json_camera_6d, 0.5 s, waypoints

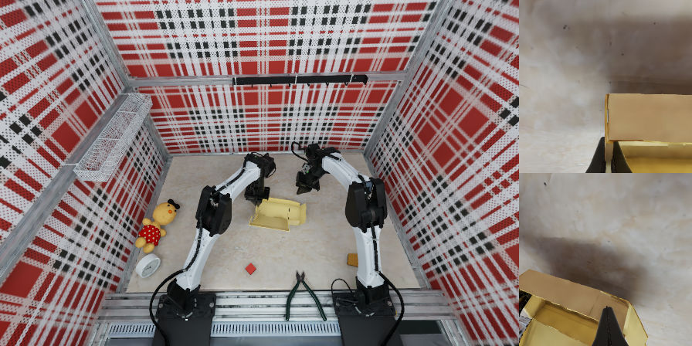R 177 84 949, -38 62 68, 92 36 18, 0. L -9 139 947, 0 72 69, 99 12 -12, 5. Camera 884, -2 -64 -77
{"right": {"position": [0.177, 0.084, 0.949], "rotation": [0.132, -0.695, 0.706, 0.917, 0.356, 0.179], "gripper": 0.000}, "left": {"position": [-0.009, 0.139, 0.947], "rotation": [0.168, -0.684, 0.710, 0.986, 0.117, -0.120], "gripper": 0.005}}

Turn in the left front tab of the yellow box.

{"right": {"position": [0.174, 0.108, 0.961], "rotation": [0.112, -0.675, 0.729, 0.913, 0.360, 0.193], "gripper": 0.000}, "left": {"position": [-0.009, 0.139, 0.947], "rotation": [0.162, -0.684, 0.711, 0.987, 0.112, -0.117], "gripper": 0.000}}
